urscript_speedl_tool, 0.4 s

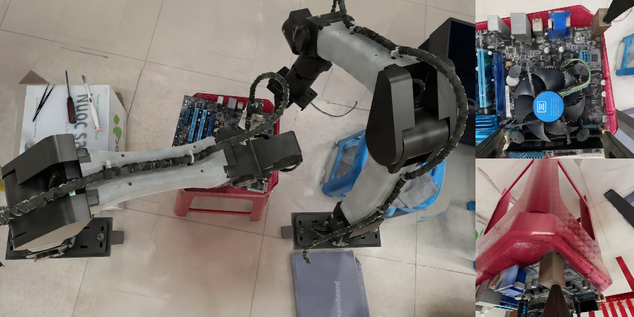R 170 716 300, -21 94 -26, 73 -2 -68, 0. L 76 680 185, 10 91 40, 97 -1 -23, 93. Camera 1219, 10 97 24, 100 -10 0

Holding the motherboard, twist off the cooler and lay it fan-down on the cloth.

speedl(in_tool([0.000, 0.000, 0.000, 0.00, 0.00, 0.00]), a=5) # right
rq_move(255) # right
speedl(in_tool([0.000, -0.001, 0.000, 0.00, 0.00, 0.00]), a=5) # left
rq_move(0) # left
